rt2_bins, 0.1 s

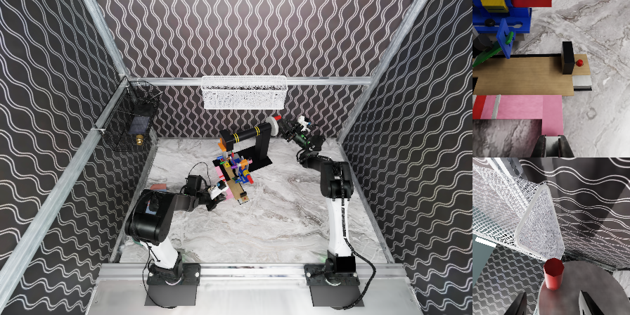R 621 -166 247, 60 72 35, 34 16 -92, 45. L 319 130 41, 34 -73 -60, -91 -42 -1, 11. Camera -125 62 900, 63 0 -78, 0 -100 0

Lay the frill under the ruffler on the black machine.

0 128 128 128 128 128 128 135 129 126 128 128 128 128 255
